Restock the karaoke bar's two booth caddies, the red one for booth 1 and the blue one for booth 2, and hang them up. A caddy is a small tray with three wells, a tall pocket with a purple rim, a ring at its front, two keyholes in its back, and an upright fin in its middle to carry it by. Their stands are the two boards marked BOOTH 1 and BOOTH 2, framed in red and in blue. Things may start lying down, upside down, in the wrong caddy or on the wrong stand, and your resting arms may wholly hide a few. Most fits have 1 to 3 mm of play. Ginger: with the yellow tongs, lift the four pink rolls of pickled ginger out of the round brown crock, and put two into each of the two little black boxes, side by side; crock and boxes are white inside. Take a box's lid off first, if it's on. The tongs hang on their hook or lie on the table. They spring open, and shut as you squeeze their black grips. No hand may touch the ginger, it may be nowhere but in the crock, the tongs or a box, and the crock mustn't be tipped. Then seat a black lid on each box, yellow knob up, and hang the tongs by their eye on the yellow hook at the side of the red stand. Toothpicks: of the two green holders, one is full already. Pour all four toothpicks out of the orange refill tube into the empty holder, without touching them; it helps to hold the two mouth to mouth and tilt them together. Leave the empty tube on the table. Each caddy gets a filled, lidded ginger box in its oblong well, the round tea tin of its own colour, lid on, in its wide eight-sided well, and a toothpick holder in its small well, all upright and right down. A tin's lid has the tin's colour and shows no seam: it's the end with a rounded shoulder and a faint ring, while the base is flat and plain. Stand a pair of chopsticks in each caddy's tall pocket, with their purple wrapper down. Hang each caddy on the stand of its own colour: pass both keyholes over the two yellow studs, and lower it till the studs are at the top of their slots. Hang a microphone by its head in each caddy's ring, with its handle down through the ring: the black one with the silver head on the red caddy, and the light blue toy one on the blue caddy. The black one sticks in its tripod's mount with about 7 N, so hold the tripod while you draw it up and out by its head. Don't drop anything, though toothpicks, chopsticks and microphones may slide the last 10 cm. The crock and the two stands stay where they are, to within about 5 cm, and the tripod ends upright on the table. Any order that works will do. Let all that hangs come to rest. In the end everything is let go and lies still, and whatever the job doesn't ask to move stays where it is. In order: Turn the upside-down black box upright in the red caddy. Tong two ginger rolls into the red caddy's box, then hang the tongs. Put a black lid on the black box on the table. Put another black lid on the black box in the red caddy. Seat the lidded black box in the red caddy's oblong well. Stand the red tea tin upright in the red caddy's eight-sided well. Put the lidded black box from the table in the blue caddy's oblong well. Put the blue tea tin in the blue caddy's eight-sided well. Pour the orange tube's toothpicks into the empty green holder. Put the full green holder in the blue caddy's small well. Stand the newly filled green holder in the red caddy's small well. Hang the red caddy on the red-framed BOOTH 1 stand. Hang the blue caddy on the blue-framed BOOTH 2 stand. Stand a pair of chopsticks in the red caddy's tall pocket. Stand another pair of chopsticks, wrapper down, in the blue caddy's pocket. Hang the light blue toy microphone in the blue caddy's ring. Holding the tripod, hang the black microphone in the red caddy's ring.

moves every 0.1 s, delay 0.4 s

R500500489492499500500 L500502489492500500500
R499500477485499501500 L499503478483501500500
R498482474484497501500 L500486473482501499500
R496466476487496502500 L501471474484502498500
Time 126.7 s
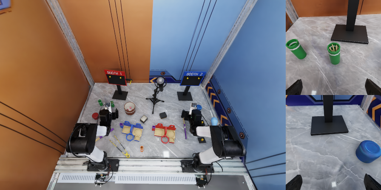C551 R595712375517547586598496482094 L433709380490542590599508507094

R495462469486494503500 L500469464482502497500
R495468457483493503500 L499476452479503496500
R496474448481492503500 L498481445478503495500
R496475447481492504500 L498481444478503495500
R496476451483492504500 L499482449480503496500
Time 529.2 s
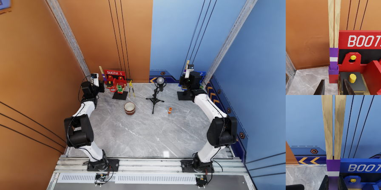C551 R578650418503524597600500497014 L421662415515518597599500485027

hold
hold
R500502499
hold
hold
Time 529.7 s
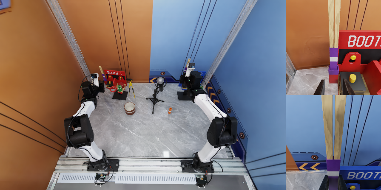C551 R578646419503518598600500497014 L421662415515518597599500485027

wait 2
R499501500
R499501499501500500500
R499503499
R498504499
R498501499
R499499500503500500500
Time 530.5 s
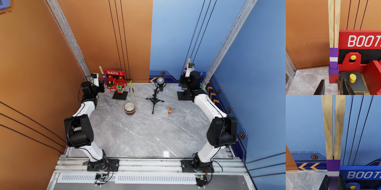C551 R578647419503518598600500497014 L421662415515518597599500485027

R500499499503500500500
R500499499
R499498500
R498498500
R498498500
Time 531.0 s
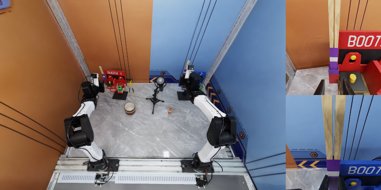C551 R578651419503519598600500497014 L421662415515518597599500485027

R499499500
R499500500
hold
R499501500
R499503500
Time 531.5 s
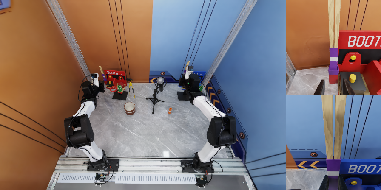C551 R578652419503518598600500497014 L421662415515518597599500485027

R499506500
R499508500
R499507500
R499505500
R499504501
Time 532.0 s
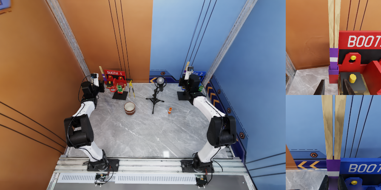C551 R578652419503517599600500497014 L421662415515518597599500485027

R499504501
R498504501
R499504501
R499504501
R500504501
R499504501
R500503501
R500502500
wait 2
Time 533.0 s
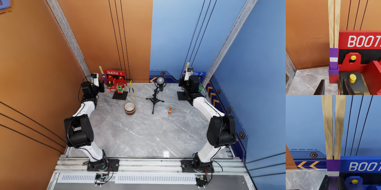C551 R578653418503516599600500497014 L421662415515518597599500485027

hold
R500504500501501500500
R500508501502501500500
R500513501
R500516502
R500513502
R500510501
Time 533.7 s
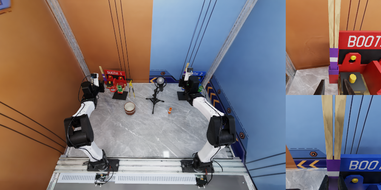C551 R578655419503516599600500497014 L421662415515518597599500485027

R500506501
R500505501
R500505501500500500500
R500506501
R500506500
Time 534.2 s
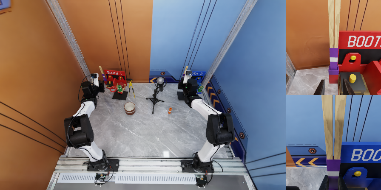C551 R578661419504516599600500496014 L421662415515518597599500485027

R500507500
R500507500
R500507500
R500505500
R500504500
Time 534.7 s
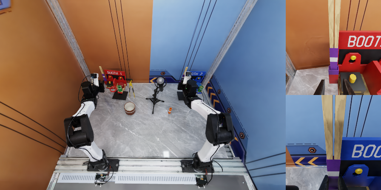C551 R578663419504516599600500496014 L421662415515518597599500485027

R500504500
R500504500498500500514
R499504500498500500514
R499503500498500500509
hold
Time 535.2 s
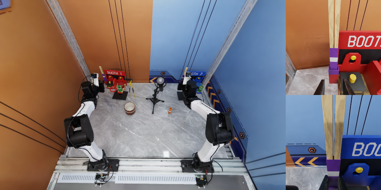C551 R578664419504515599600500496014 L421662415515518597599500485027

hold
hold
R500498501
R500497501
R500497501
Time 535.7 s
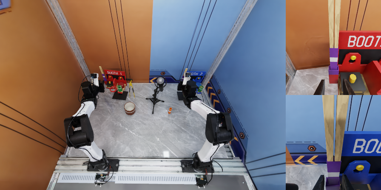C551 R578665419504517598600500496027 L421662415515518597599500485027

R500497501
R500497501
R500497501
R500497501
R500496501
R500496501
R500496501
R500498500
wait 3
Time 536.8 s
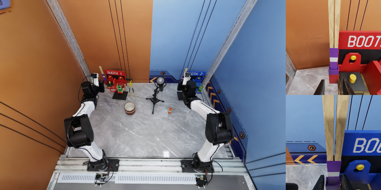C551 R578665419504517598600500496027 L421662415515518597599500485027

R500498488
R500497476
R501506464495502499500
R502508457492503499500
R501504467493502499500
R503507467487503499529
R505512465480505499529
R510513456475506499515
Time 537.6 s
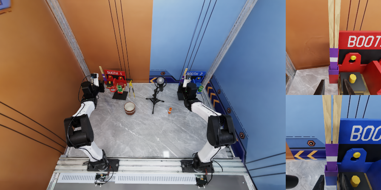C551 R578668413505521598600499495027 L421662415515518597599500485027

R514506451475506499500
R519504449475506500500
R522507448475506500500
R518511458480505501500
R522516459479505501500
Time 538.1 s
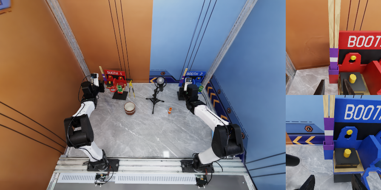C551 R580670401510539592600495492055 L421662415515518597599500485027

R525517457479505501500
R521511463483504501500
R522509462484503502500
R523510462483503503500
R521510466485502503500
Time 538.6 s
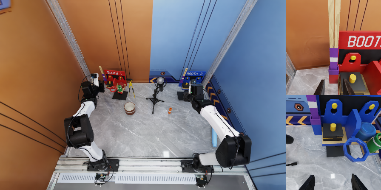C551 R586671386515560578599492487055 L421662415515518597599500485027

R523513466484502503500
R523516466484501503500
R524515468485501503500
R525517470485501503500
R525519471484500503500
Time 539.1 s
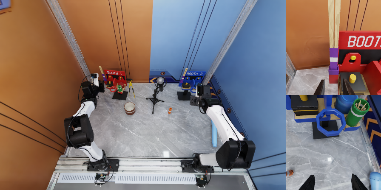C551 R597676375520575563598490481055 L421662415515518597599500485027

R526521473484500503500
R526526474482500504500
R526528474482501504500
R526528475482501504500
R516520480487500504500
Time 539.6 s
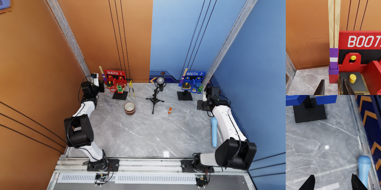C551 R609681365522585548596488477055 L421662415515518597599500485027

R516520481487500505500
R518522481487501505500
R525526480485503506500
R526531478483504506500
R524530478482504507500
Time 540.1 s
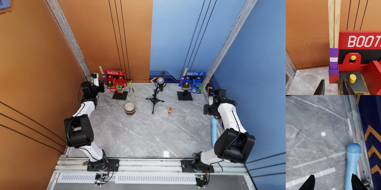C551 R621691358522593529595485474055 L421662415515518597599500485027

R514522482486502506500
R511519483487502506500
R509517482487502505500
R507513484488502504500
R505515483488502505500
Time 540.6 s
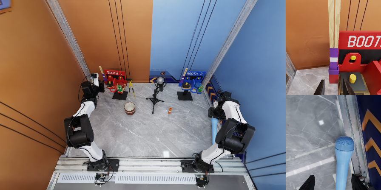C551 R632702353518598511594486470055 L421662415515518597599500485027

R503513483488502505500
R503511484489502505500
R502511483489502505500
R500509483489502505500
R499509484489502505500
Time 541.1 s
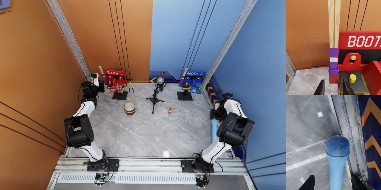C551 R637708352515599501594486468055 L421662415515518597599500485027

R497506485491501504500
R497507485491501504500
R497507486491501505500
R497507487492502505500
R497506487493502504500
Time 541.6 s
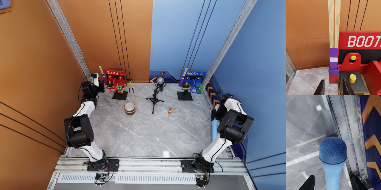C551 R640711351513599493593486467055 L421662415515518597599500485027

R495503485494501504500
R495501486494501503500
R495501486494501503500
R495501486494501503500
R495501488495501503500
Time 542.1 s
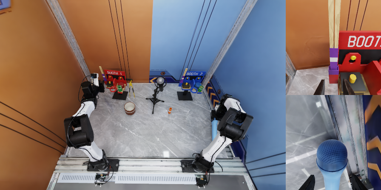C551 R640714351511599489593486467055 L421662415515518597599500485027

R497501491497501503500
R498501495
R498501497
R498501500
R498501501
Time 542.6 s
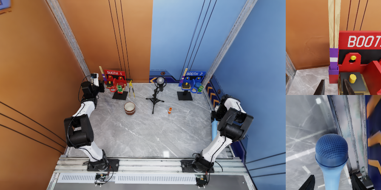C551 R640713349510599486594486467055 L421662415515518597599500485027

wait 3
R499507501501500499500
R499513501
R499512500
R500512500
R501511500
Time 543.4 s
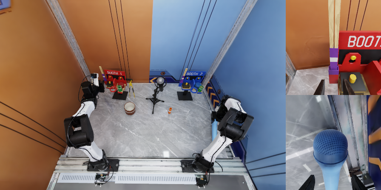C551 R640713347508598484593487467055 L421662415515518597599500485027

R501511500
R501510500
R502510501
R502509500
R501509499500500500500
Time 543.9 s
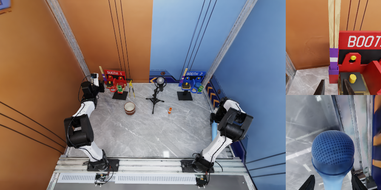C551 R639718346508598484593487467055 L421662415515518597599500485027

R501509498
R501507497
R501505498
R502503499
R502502500
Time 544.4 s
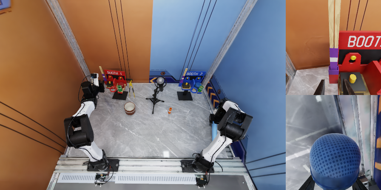C551 R639720346508598484593487467055 L421662415515518597599500485027

R501502499
R501502499
R501502499
hold
hold
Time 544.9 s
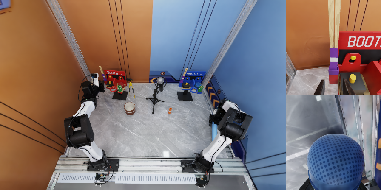C551 R639721346508598484593487467055 L421662415515518597599500485027

hold
hold
R500500500499500500460
R500500500499500500460
R500500500499500500464
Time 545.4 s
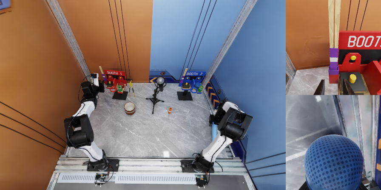C551 R639722345508598484593487466055 L421662415515518597599500485027

R500500500500500500464
R500500500500500500464
hold
hold
hold
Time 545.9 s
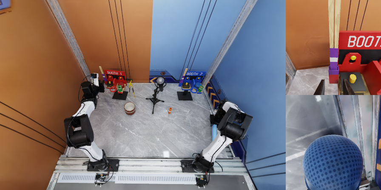C551 R639722345508598484593487466038 L421662415515518597599500485027

hold
R497487495498500502490
R494475491495500503490
R498467500503498500490
R503462513512497497490
R497456514519495495490
R491448514523494494490
R483442513526494493490
R477442515526493494490
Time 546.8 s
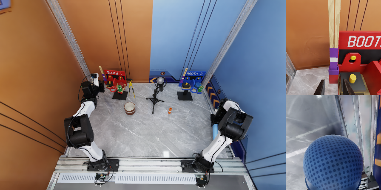C551 R638718345507598482594487467038 L421662415515518597599500485027

R473441520527493495490
R469440525527492495490
R469437529528493495490
R469435531528493496490
R470432535529494496490
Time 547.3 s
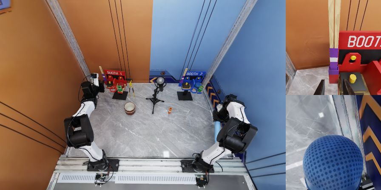C551 R635700347515599507594488469038 L421662415515518597599500485027

R472427540531495496490
R472423544532495497490
R473421545533495497490
R482439534526497498490
R481439534526497499490
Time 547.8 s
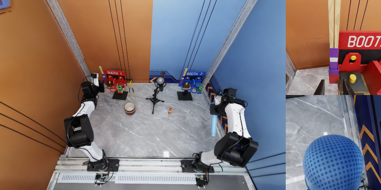C551 R623681355518592534597489477037 L421662415515518597599500485027

R480434537528496499490
R475421548533494498490
R481434539528495499490
R482436541528495500490
R482439542527495501490
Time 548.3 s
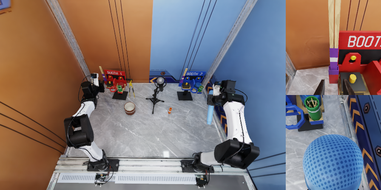C551 R615663368518581556598492481037 L421662415515518597599500485027

R477432549531493500490
R481440538527494500490
R484442533527495501490
R485442531527495501490
R484441533528494501490
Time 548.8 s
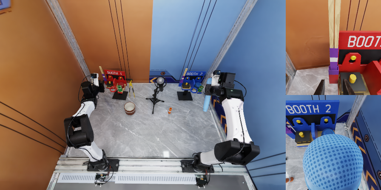C551 R608647381515565575599494485037 L421662415515518597599500485027

R482442533529493501490
R484443529530493502490
R485444525531493502490
R487453520530493502490
R488463516528493502490
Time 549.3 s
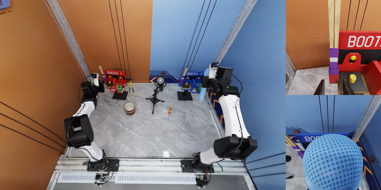C551 R604638393511549586599496490037 L421662415515518597599500485027

R490469510523494502490
R492467504520496501490
R493464499518497501490
R493468497515497501490
R494470495514498501490
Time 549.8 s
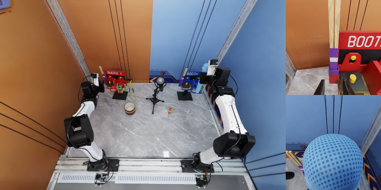C551 R602635402505532595600499495037 L421662415515518597599500485027

R494473494513498501490
R495474493512498501490
R495474494511498501490
R495473494510498501490
R495471494510498500490
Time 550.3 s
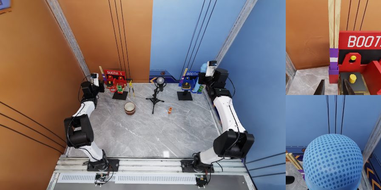C551 R601636404503526596600500497037 L421662415515518597599500485027

R495471494510498500490
R495472494510498500490
R496473494510499500490
R497476496509499500490
R498483498506500500490
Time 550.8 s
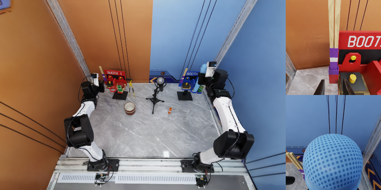C551 R600636404502525597600501498037 L421662415515518597599500485027

R499493501
hold
R501502502
R501503502
R501503501
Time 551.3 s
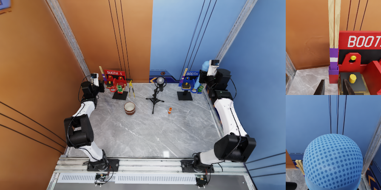C551 R600629402501517599600501499037 L421662415515518597599500485027

R501502501
R501502501
R501502501
R501502501
R501502501
R500502501
R499505502500499500490
R498508503501499500490
R498512503
R498517503
R498516502
R498512501
R498509501
R498507501
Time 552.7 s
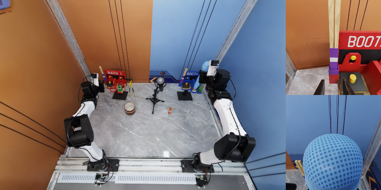C551 R600630403501516599600501499037 L421662415515518597599500485027

R498508500
R498508500
R498508499
R498507499500500500490
R498507499
